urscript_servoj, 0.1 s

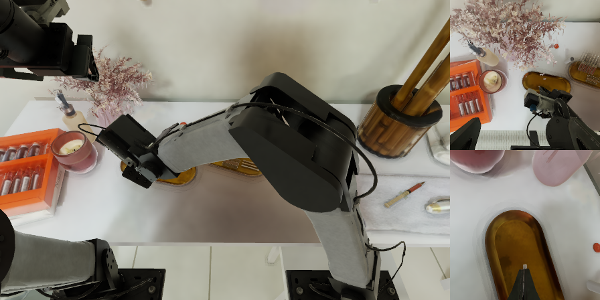R joints 63 120 78 -9 19 -11, 283 210 56, 55 38 -74, 81 -46 37, 2. L joints 12 76 97 -84 5 11, 271 273 320, 47 1 -88, 0 -100 -1, 92. Camera -89 7 573, 62 0 -78, 1 -100 1
servoj([1.0994, 2.1018, 1.3535, -0.1500, 0.3235, -0.1941]) # right
rq_move(248) # right
servoj([0.2164, 1.3263, 1.6980, -1.4626, 0.0937, 0.1926]) # left
rq_move(0) # left

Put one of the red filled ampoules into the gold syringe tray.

servoj([1.0964, 2.1920, 1.4558, -0.0064, 0.2228, -0.5350]) # right
rq_move(255) # right
